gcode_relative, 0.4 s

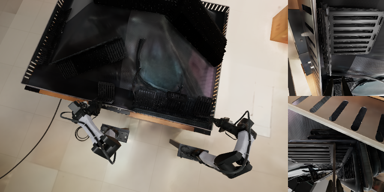R 280 -358 131, 35 62 -70, -89 -2 -46, 4. L 194 445 145, 62 -18 -77, 79 12 60, 11. Camera 116 105 1134, 20 5 -98, 24 -97 0

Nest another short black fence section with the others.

T1 G91 G1 X-2.2 Y1.4 Z22.5 A0.3 B-0.2 C-0.1 S0.0
T2 G91 G1 X0.0 Y0.0 Z0.0 A0.0 B0.0 C0.0 S10.3
